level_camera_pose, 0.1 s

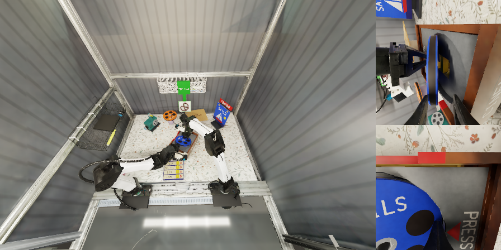R -31 813 530, -16 98 10, 48 -1 88, 0. L -93 776 410, 41 48 78, -24 88 -42, 32. Camera 901, -2 78 63, 100 2 0
R492703382484598510548499588000 L477694353541548578476588458032

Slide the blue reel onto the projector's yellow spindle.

R493705381486599508548500588000 L478694356542547578477588459031
